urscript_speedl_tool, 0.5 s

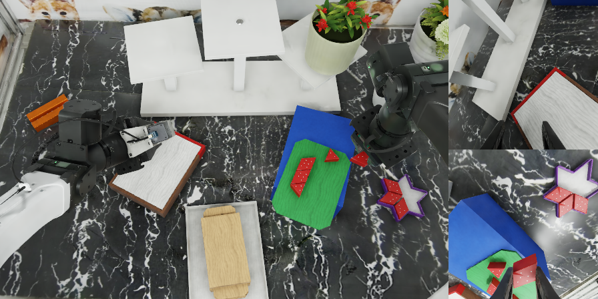R 262 701 333, -1 100 4, 52 4 -85, 24. L -150 728 392, 54 59 60, 33 51 -80, 39. Camera 836, -1 90 44, 100 1 0

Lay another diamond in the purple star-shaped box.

speedl(in_tool([0.073, 0.081, 0.034, -0.03, 0.01, 0.70]), a=5) # right
rq_move(206) # right
speedl(in_tool([0.000, 0.000, 0.000, 0.00, 0.00, 0.00]), a=5) # left
rq_move(144) # left
